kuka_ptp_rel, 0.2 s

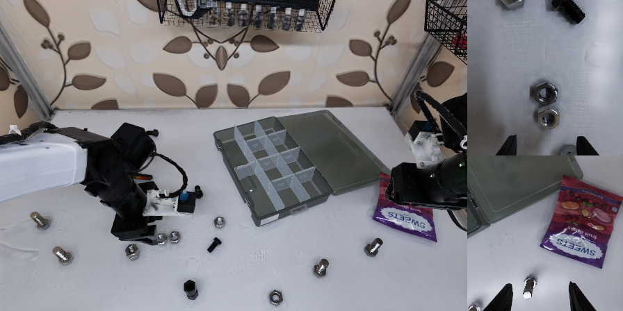R joints -8 74 58 -50 1 0, 296 -345 142, 40 -6 -91, -14 -99 0, 50. L joints -25 101 66 -51 12 65, 288 139 53, 0 -23 -97, -100 0 0, 51. Camera 10 -13 571, 68 -2 -74, -3 -100 0

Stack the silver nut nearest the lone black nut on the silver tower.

R: GRIP(49.4)
L: PTP_REL {A1 -0.01, A2 0.15, A3 0.17, A4 0.00, A5 0.01, A6 0.02}
L: GRIP(51.1)
